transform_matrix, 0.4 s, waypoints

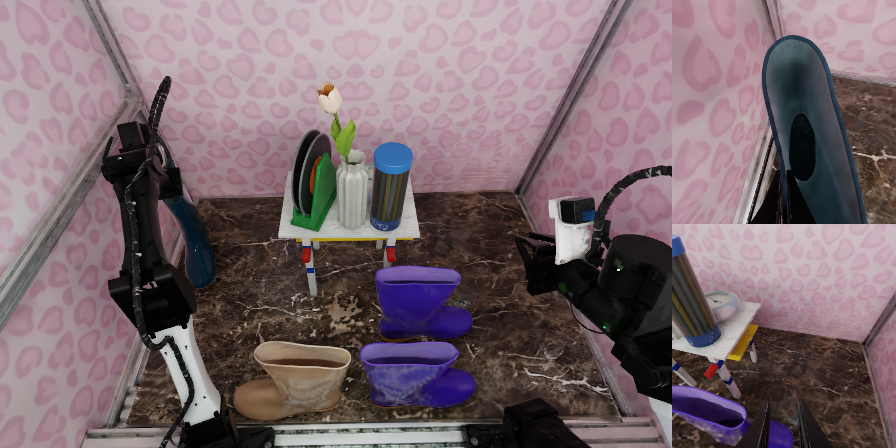R 229 -257 415, 92 19 -34, 20 -98 0, 21. L 512 483 278, 55 26 -79, 27 -96 -12, 4. Camera -119 55 892, 64 1 -77, -1 -100 -2
right matrix: 0.338 0.204 0.919 0.229 0.068 -0.979 0.192 -0.257 0.939 -0.003 -0.344 0.415; gripper: 0.021
left matrix: 0.789 0.266 0.554 0.512 0.143 -0.956 0.255 0.483 0.597 -0.122 -0.793 0.278; gripper: 0.004

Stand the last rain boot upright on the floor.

right matrix: 0.337 0.203 0.919 0.229 0.067 -0.979 0.192 -0.257 0.939 -0.003 -0.344 0.416; gripper: 0.022
left matrix: 0.748 0.276 0.603 0.520 0.129 -0.952 0.276 0.487 0.651 -0.129 -0.748 0.293; gripper: 0.000
